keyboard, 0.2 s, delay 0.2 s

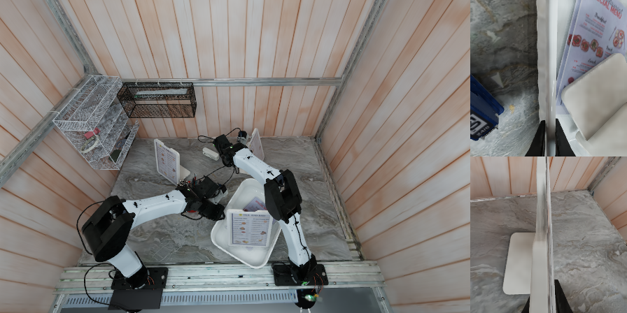R 60 720 598, 48 60 64, 87 -28 -39, 14. L -64 820 334, 49 87 2, 78 -43 -45, 10. Camera 883, -1 77 63, 100 1 0

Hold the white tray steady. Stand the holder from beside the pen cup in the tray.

R> d6 r16 s5 k1 l1 x14 L> x6
